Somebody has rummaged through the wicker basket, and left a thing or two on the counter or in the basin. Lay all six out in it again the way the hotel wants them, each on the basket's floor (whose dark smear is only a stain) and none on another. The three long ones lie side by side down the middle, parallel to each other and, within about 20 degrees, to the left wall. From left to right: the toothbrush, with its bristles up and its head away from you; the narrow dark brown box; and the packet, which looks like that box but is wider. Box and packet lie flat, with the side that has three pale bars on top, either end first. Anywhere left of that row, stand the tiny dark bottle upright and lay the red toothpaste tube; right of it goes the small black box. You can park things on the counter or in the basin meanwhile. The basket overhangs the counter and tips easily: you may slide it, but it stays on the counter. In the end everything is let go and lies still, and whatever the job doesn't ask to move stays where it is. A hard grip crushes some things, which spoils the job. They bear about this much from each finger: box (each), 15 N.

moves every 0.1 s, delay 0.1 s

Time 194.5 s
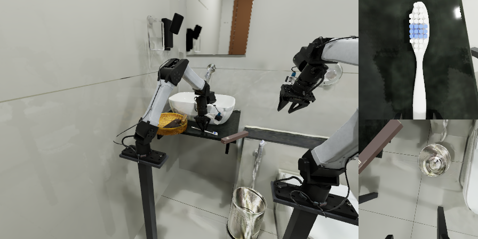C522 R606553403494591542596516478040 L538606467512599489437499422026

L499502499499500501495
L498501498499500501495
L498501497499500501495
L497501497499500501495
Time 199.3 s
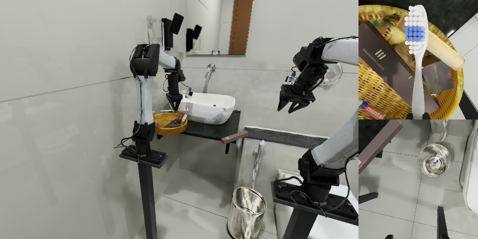C522 R606553403494591542596516478040 L494576474506600499544496410009

L470508536518470499500
L469509538518470500500
L469509540519470500500
L471510540519473501500
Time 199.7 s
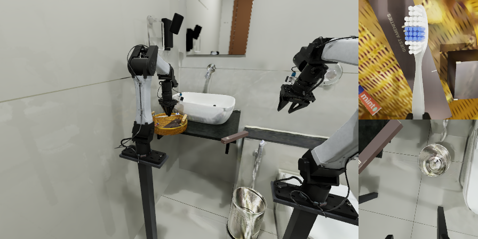C522 R606553403494591542596516478040 L483585476503600502567499426009

L475510538518476501500
L480506536517481501500
L487506534516486501500
L491506530514491501500
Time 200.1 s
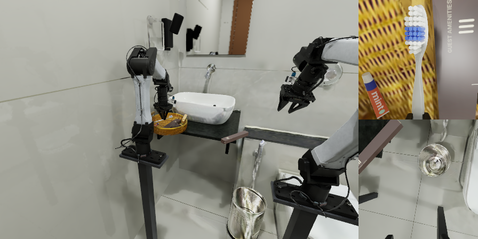C522 R606553403494591542596516478040 L476592479500600507581504442009

L493506527513494501500
L494503527512495501500
L494501527512496500500
L494500527512496500500
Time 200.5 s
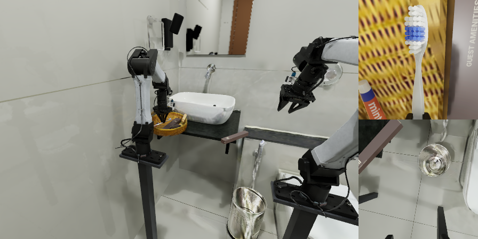C522 R606553403494591542596516478040 L475597480500600507584504445009

L494500525512496501500
L495500524512496501500
L495500523511497501500
L495497522511497501500
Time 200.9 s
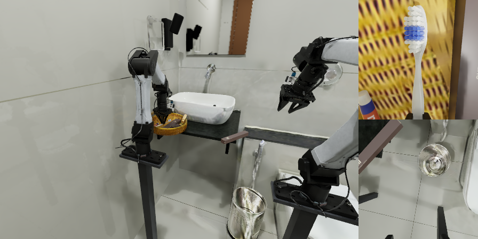C522 R606553403494591542596516478040 L475600481500600509584505447009

L495493522510497501500
L495491522510497501500
L495490522510497501500
L495490522510497501500
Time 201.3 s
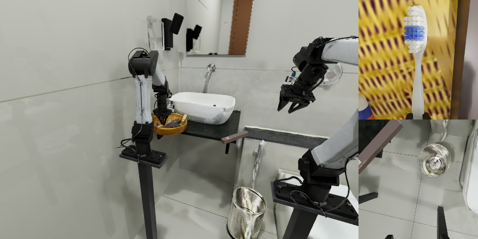C522 R606553403494591542596516478040 L475601481500600510585505447009

L495490522510497501500
L495491520509498501500
L497491517508499501500
L499492513506499500500
L501492509505500500500
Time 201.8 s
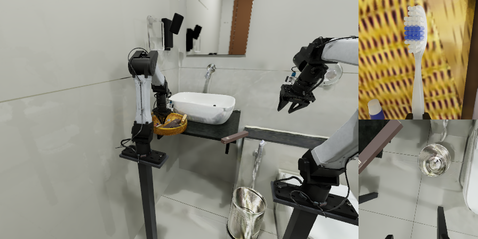C522 R606553403494591542596516478040 L474601484499599514586508449009

L501493506503500500500
L501495503
L501496501
L501497499
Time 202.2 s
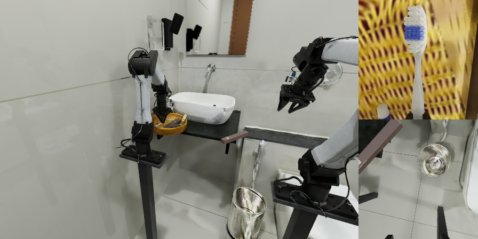C522 R606553403494591542596516478040 L474600486499598517586510450009

L501498498
L500499498
L500501498
L500501498
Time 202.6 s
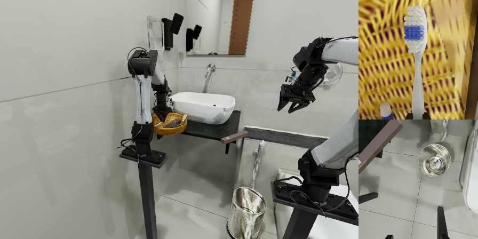C522 R606553403494591542596516478040 L474599487499598518586510450009

L501501497
L500501498
L500501498
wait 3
L499504500501500499500
L498507499
L498510499
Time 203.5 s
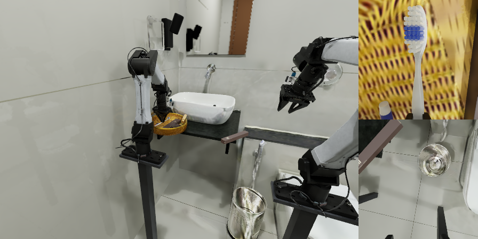C522 R606553403494591542596516478040 L474599486499598518586510450009

L497511498
L497511499
L498513499
L498513499501501499500
